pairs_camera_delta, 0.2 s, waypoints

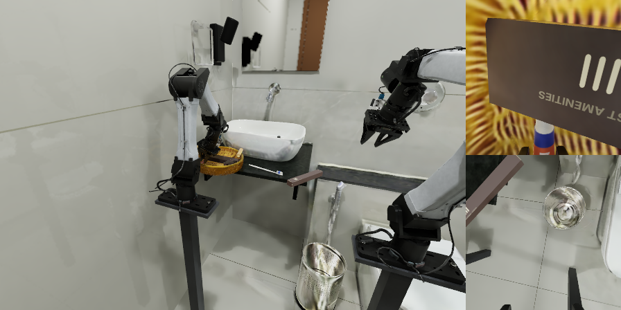R 426 -41 645, -6 68 73, 96 24 -14, 39. L -142 25 1016, -36 75 56, 84 52 -17, 19. Camera 429, 0 -93 -38

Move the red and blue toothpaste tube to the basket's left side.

R: position x=+0 y=+0 z=+0 grip=+1 | L: position x=+0 y=+0 z=-1 rotation rx=-0.5 ry=+0.0 rz=+0.0 grip=+9
